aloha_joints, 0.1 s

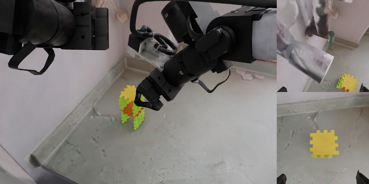R joints 38 83 62 -33 -12 -16, 275 34 167, 32 53 -78, 85 -52 0, 91. L joints -24 53 65 -48 -19 -12, 274 170 314, 84 -1 -55, -2 -100 -1, 92. Camera -67 40 494, 71 4 -70, 4 -100 -2
[-0.421, 0.921, 1.131, -0.837, -0.328, -0.208, 1.00, 0.661, 1.449, 1.078, -0.568, -0.214, -0.284, 0.99]

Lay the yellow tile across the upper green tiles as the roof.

[-0.421, 0.921, 1.131, -0.837, -0.328, -0.208, 1.00, 0.660, 1.394, 1.074, -0.615, -0.231, -0.306, 1.00]
